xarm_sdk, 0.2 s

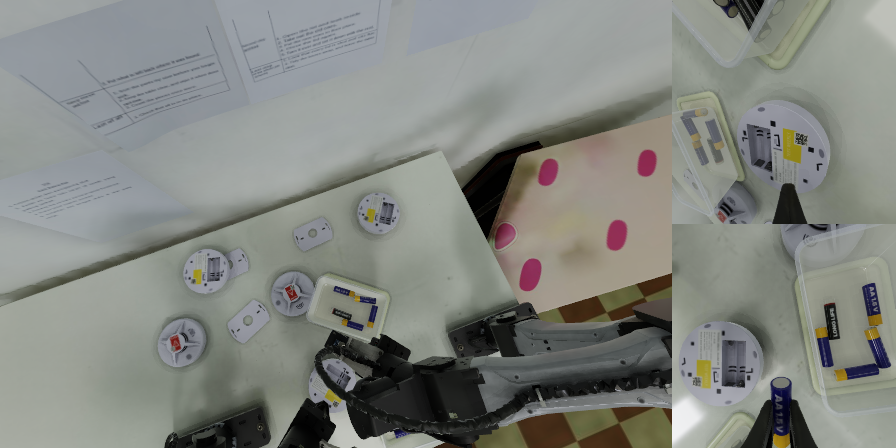R 64 -14 105, 25 34 -91, 67 -74 -9, 13. L 3 85 82, 20 -39 -90, -57 70 -43, 0. Camera 155 -6 746, 26 -8 -96, -34 -94 -1
right.set_servo_cartesian([63.7, -14.3, 105.2, -174.1, -24.5, 39.5])
right.set_gripper_position(123)
left.set_servo_cartesian([2.8, 84.7, 81.9, -154.6, -4.7, -142.8])
left.set_gripper_position(0)

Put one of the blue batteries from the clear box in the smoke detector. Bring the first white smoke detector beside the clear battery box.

right.set_servo_cartesian([52.3, 29.4, 108.2, -166.3, -28.2, 36.8])
right.set_gripper_position(0)
left.set_servo_cartesian([8.4, 77.6, 87.5, -146.4, -2.9, -140.9])
